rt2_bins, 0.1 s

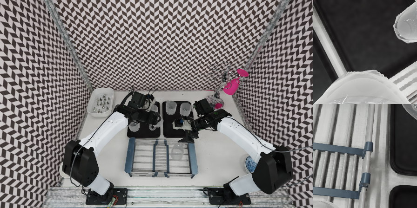R 262 -60 187, 2 71 -70, 99 8 11, 91. L 348 70 199, 36 -54 -76, -44 -82 37, 74. Camera -112 52 887, 63 0 -78, 0 -100 0

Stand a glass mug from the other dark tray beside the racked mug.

0 131 128 132 138 136 123 0 124 126 134 115 124 125 164
